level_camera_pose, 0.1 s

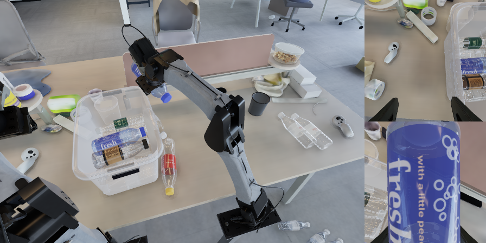R -120 440 612, -20 70 69, 78 -32 54, 64. L -440 380 317, -17 84 52, 95 -1 32, 70. Camera 719, 0 74 67, 100 0 0
R470610403480570569578468554064 L390595329483584552595499532070

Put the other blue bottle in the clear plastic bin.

R455597393462556573550446568057
